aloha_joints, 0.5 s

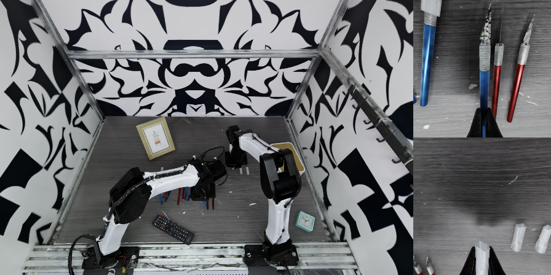R joints 17 116 86 -57 -3 16, 370 -188 41, 2 6 -100, -1 -100 -7, 11. L joints -58 122 93 -57 1 -57, 219 -48 31, 1 -5 -100, -1 -100 5, 7. Camera -121 -45 885, 63 -2 -78, -2 -100 1
[-1.011, 2.123, 1.623, -1.000, 0.025, -0.992, 0.07, 0.291, 2.022, 1.495, -0.999, -0.051, 0.285, 0.11]

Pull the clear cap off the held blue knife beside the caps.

[-1.013, 2.164, 1.621, -1.012, 0.005, -1.003, 0.00, 0.272, 2.050, 1.455, -0.978, 0.000, 0.259, 0.00]
